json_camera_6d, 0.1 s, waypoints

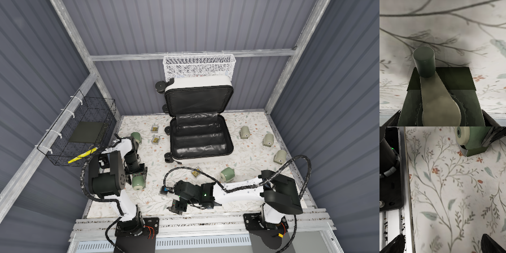R -90 348 743, -70 37 62, 15 -76 63, 79. L -278 295 836, 9 90 43, 98 -15 11, 76. Camera 873, -2 -65 -76
{"right": {"position": [-0.090, 0.348, 0.743], "rotation": [-0.701, -0.532, -0.476, 0.155, -0.764, 0.626], "gripper": 0.079}, "left": {"position": [-0.278, 0.295, 0.836], "rotation": [-0.167, -0.407, 0.898, 0.982, -0.154, 0.112], "gripper": 0.076}}

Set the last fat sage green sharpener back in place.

{"right": {"position": [-0.090, 0.348, 0.743], "rotation": [-0.701, -0.530, -0.476, 0.153, -0.765, 0.626], "gripper": 0.079}, "left": {"position": [-0.277, 0.290, 0.837], "rotation": [-0.188, -0.715, 0.674, 0.982, -0.157, 0.108], "gripper": 0.077}}
